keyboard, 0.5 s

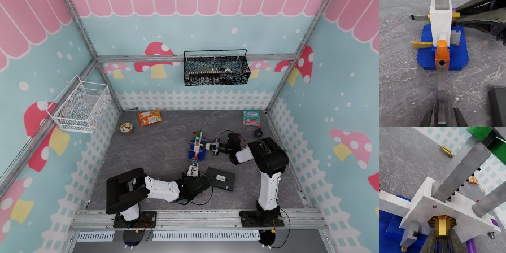R 87 804 504, -93 21 30, 13 -58 80, 16. L 25 815 353, 16 50 85, 98 0 -18, 22. Camera 876, 0 78 63, 100 0 0

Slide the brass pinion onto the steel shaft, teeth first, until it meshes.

R> a7 w2 x15
